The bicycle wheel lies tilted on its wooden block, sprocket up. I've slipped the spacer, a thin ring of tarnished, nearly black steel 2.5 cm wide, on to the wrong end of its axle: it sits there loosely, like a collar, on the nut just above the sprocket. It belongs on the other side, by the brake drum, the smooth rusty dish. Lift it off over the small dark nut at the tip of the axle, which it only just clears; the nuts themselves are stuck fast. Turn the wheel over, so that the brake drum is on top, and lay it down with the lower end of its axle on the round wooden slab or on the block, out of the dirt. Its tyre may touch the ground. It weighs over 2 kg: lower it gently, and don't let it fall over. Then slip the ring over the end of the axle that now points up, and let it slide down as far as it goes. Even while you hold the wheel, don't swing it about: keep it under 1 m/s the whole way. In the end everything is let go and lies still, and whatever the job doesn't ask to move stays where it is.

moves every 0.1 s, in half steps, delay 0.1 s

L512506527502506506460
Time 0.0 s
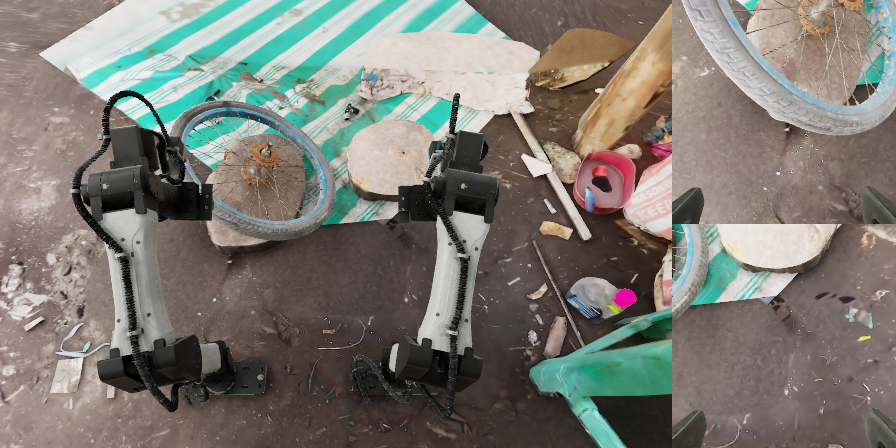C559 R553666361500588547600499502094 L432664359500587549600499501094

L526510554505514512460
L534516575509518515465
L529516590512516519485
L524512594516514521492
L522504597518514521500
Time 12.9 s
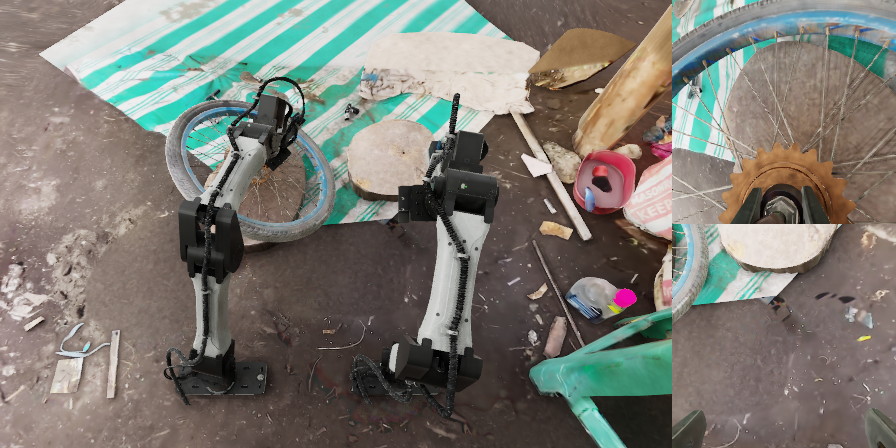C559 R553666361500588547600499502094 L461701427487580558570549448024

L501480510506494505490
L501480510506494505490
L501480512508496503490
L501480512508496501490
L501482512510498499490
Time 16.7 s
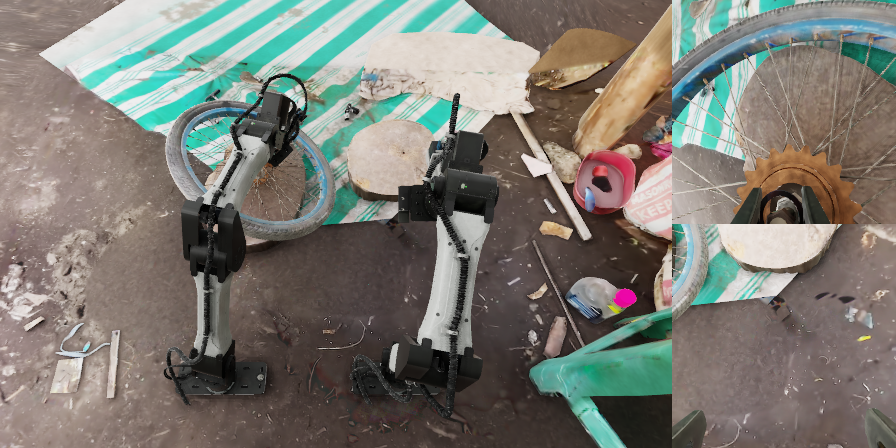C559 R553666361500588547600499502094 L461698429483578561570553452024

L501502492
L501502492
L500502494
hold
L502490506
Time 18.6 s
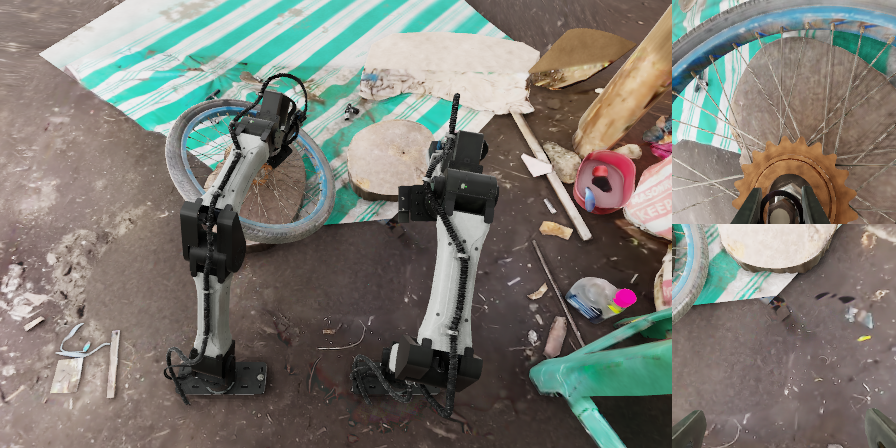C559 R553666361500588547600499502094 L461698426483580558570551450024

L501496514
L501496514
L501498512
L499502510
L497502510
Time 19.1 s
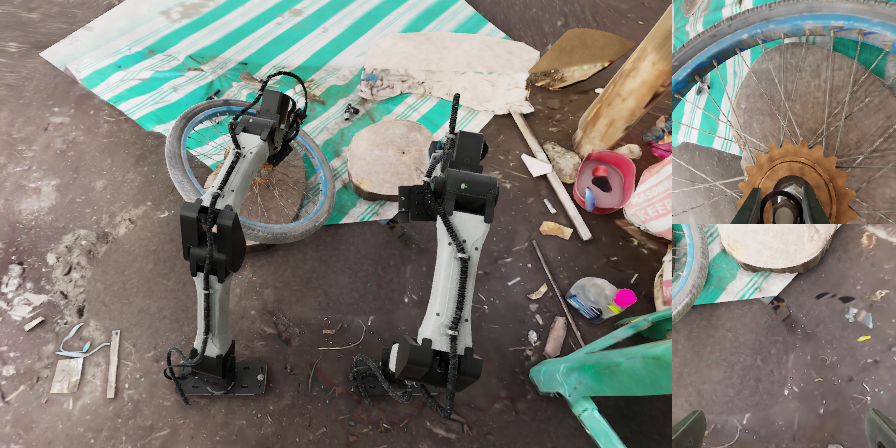C559 R553666361500588547600499502094 L461696427484580559570551450024

L497504510
L497504510
L498504506
L500504502
L502504498
L500504496
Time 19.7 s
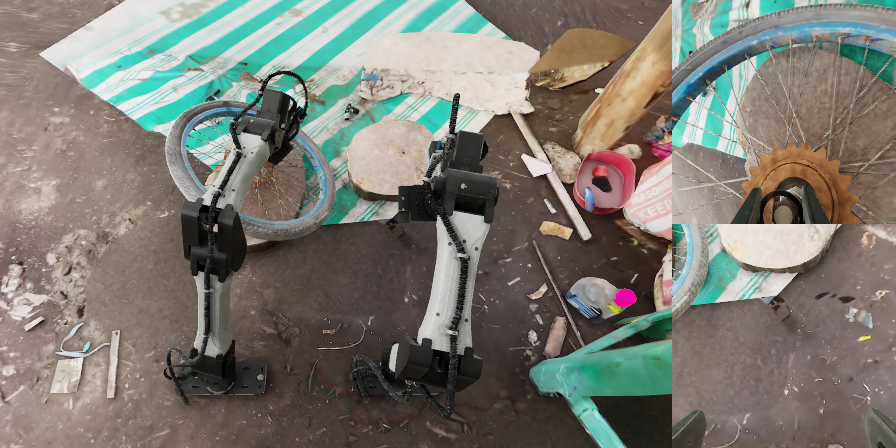C559 R553666361500588547600499502094 L461696429483578560570552452024

L500504496
L500504496
L502504496
L502504496
L502504496
L502504496
L502504496
L502504498
L504504498
L504504500
L506502500
L508500499
L508498499
L510494501
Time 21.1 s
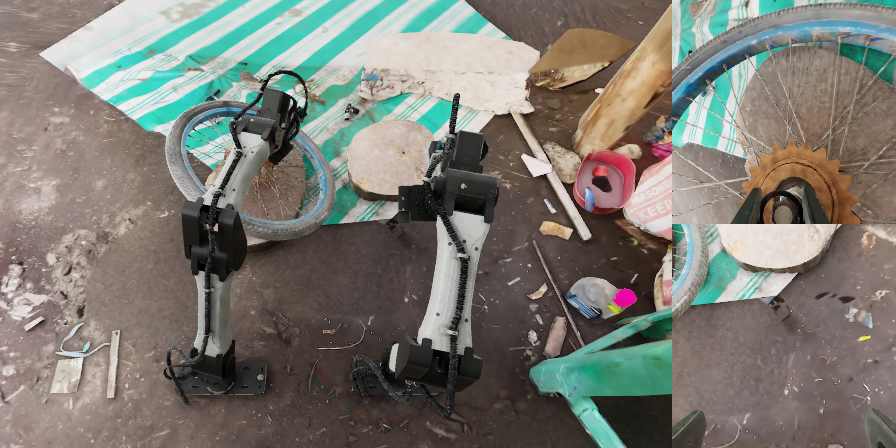C559 R553666361500588547600499502094 L461696429483578560570552451024

L512490501
L512488501
L514484503
L514484503
L514484503
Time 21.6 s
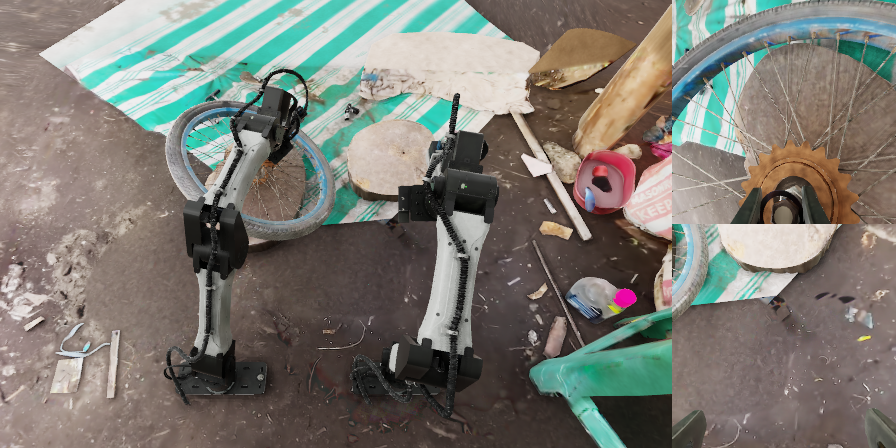C559 R553666361500588547600499502094 L461696429483580558570551450024

L514484503
L514484503
L514484503
L512484503
L512484503506500498490
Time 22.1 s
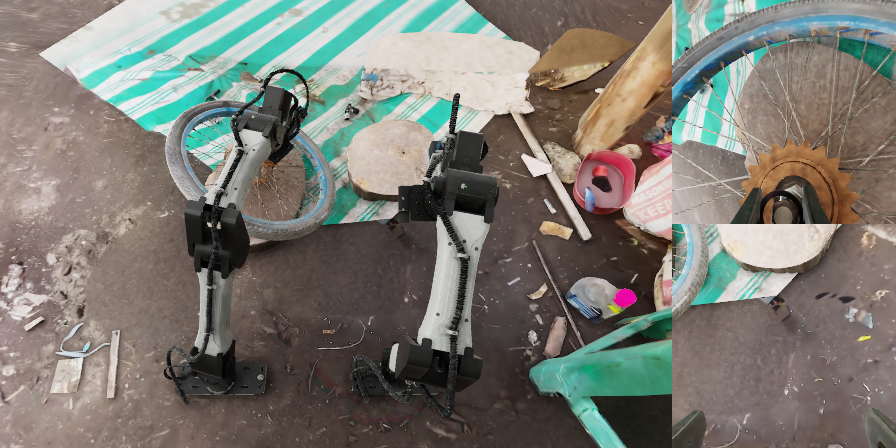C559 R553666361500588547600499502094 L461696429482580557569552450024

L512484503506500498490
L512484505506500498490
L510484505506502496490
L511486507508502495490
L511486507508502495490
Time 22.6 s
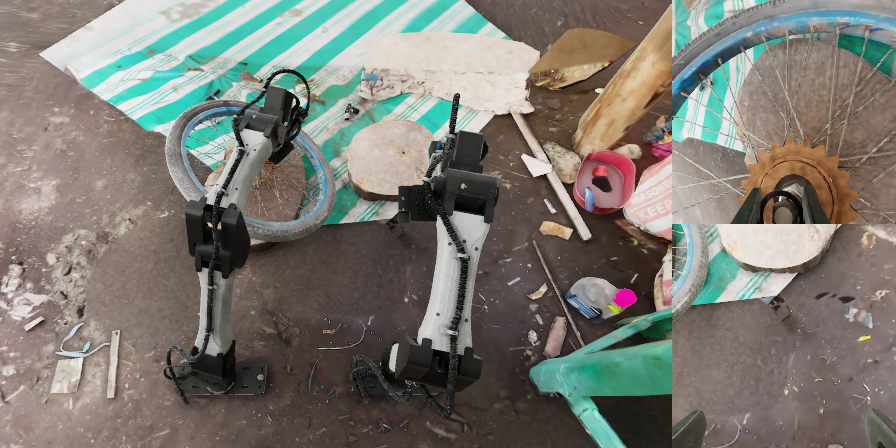C559 R553666361500588547600499502094 L461696428481580557569552450024

L509486507508502495490
L509486507508502497490
L509486507508502497490
L509486507506502498490
L509486507506502498490
L509486507506502498490
L509486507506502498490
L507486507506502498490
L507488507506502498490
L507488507506502498490
L507488507506502498490
L507488507506502498490
L507488507506502498490
L506488505506502498490
L506488505506502498490
L506488505506502498490
L510500505506502498490
L512510505506502498490
L512510505
L516512497
L496536476484498501490
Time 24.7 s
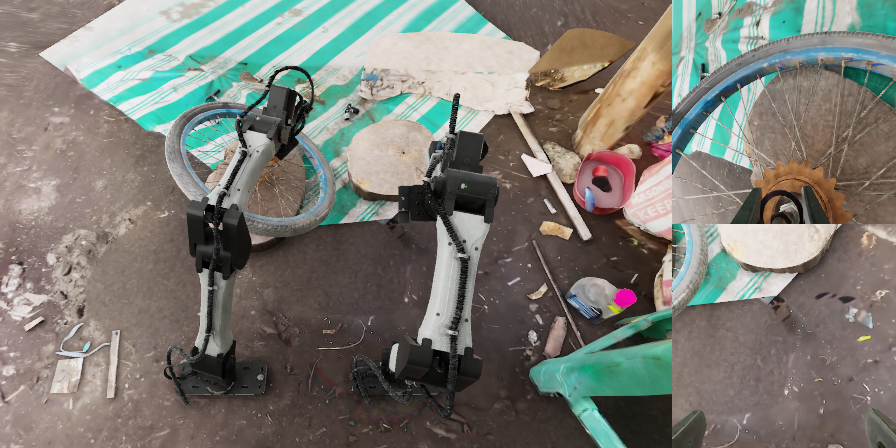C559 R553666361500588547600499502094 L467691433486572567570556455024

L453572462469490511490
L426592458461486515490
L422594456459484515490
L422596454457484518490
L422594452455484518490
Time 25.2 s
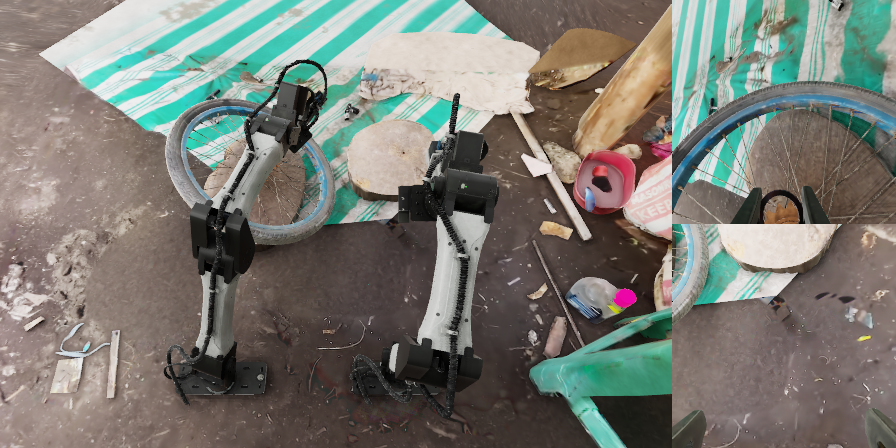C559 R553666361500588547600499502094 L475685435493567574571556457024

L428590452455486518490
L434586451455488518490
L438580451455488518490
L438576451455488518490
L436580451455488518490
